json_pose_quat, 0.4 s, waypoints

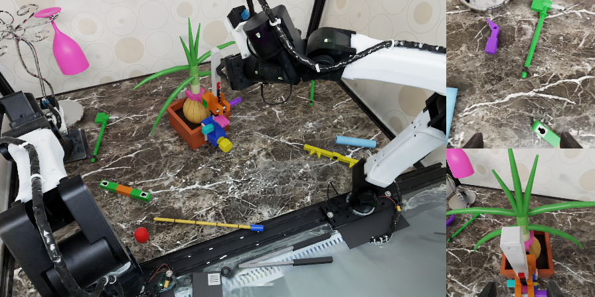R 289 -37 317, 82 31 -48, 32 -95 -8, 44. L 314 361 155, 59 -2 -81, -3 -100 0, 64. Camera -237 166 730, 59 -21 -78, -34 -94 0
{"right": {"position": [0.289, -0.037, 0.317], "rotation": [0.114, -0.853, -0.120, -0.496], "gripper": 0.044}, "left": {"position": [0.314, 0.361, 0.155], "rotation": [0.007, 0.951, -0.016, 0.308], "gripper": 0.064}}

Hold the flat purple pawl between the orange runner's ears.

{"right": {"position": [0.288, -0.048, 0.292], "rotation": [0.175, -0.878, -0.095, -0.435]}, "left": {"position": [0.370, 0.389, 0.121], "rotation": [0.014, 0.953, -0.062, 0.295], "gripper": 0.054}}
